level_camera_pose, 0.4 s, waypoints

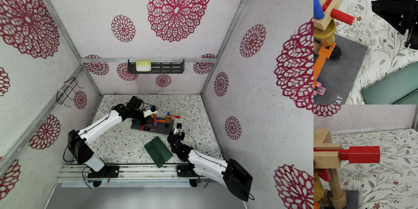R 149 721 383, 18 20 96, 98 1 -18, 0. L -32 645 385, 72 69 6, 18 -10 -98, 6. Camera 887, 0 77 64, 100 0 0
R537680346518520596598501482000 L492661346572569506518490402006

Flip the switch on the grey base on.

L478657341571563531550485415024
